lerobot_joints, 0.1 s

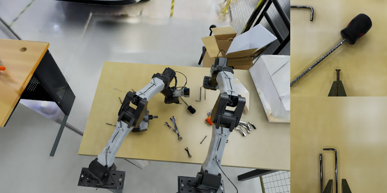R joints -9 141 124 -53 -1 -2, 552 -316 57, 33 -4 -94, -13 -99 0, 14. L joints -29 152 132 -53 35 60, 445 -130 29, -8 -62 -78, -100 10 2, 3. Camera -109 30 918, 54 3 -84, 8 -100 1
{"right_j1.pos": -9.1, "right_j2.pos": 141.0, "right_j3.pos": 124.1, "right_j4.pos": -53.4, "right_j5.pos": -0.8, "right_j6.pos": -1.7, "right_grip.pos": 15, "left_j1.pos": -29.0, "left_j2.pos": 151.8, "left_j3.pos": 131.9, "left_j4.pos": -53.3, "left_j5.pos": 35.4, "left_j6.pos": 60.3, "left_grip.pos": 3}

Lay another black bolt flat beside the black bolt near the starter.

{"right_j1.pos": -9.2, "right_j2.pos": 141.2, "right_j3.pos": 124.0, "right_j4.pos": -53.5, "right_j5.pos": -1.0, "right_j6.pos": -2.0, "right_grip.pos": 14, "left_j1.pos": -27.9, "left_j2.pos": 148.4, "left_j3.pos": 132.4, "left_j4.pos": -56.2, "left_j5.pos": 36.7, "left_j6.pos": 61.9, "left_grip.pos": 0}
